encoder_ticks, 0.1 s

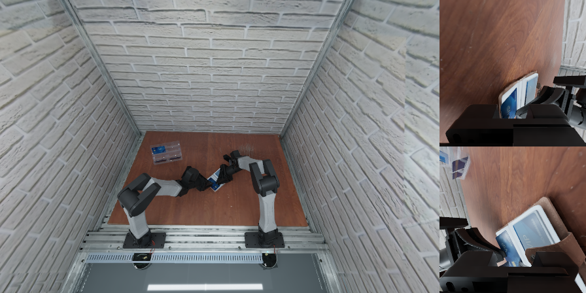R joints 17 123 76 -32 -49 17, 309 -68 28, -11 76 -64, 3 -64 -76, 19. L joints -39 107 44 22 7 -85, 300 -25 32, 50 -57 -65, 45 -47 76, 13. Camera -118 -52 935, 62 -2 -78, -1 -100 2
2239,3451,2909,1682,1491,2237,19,1604,3267,2554,2294,2130,1077,13

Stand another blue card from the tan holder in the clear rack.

2240,3454,2909,1687,1494,2233,20,1600,3248,2557,2299,2121,1082,14
